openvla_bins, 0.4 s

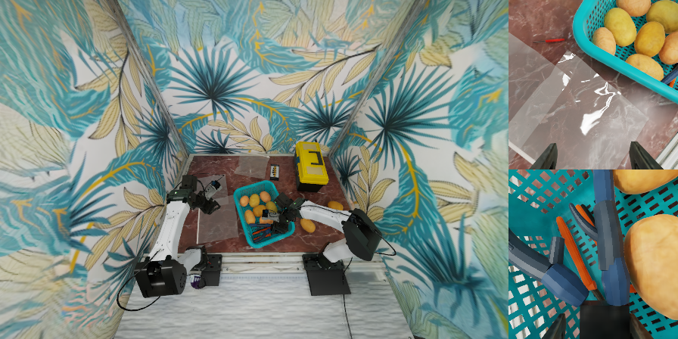R 109 321 821, -44 69 57, 17 -56 81, 47. L -202 173 770, 41 28 87, 74 46 -50, 57. Camera 905, 2 -62 -78

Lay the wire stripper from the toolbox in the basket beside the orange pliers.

128 128 129 128 128 128 5 128 128 128 128 128 128 158
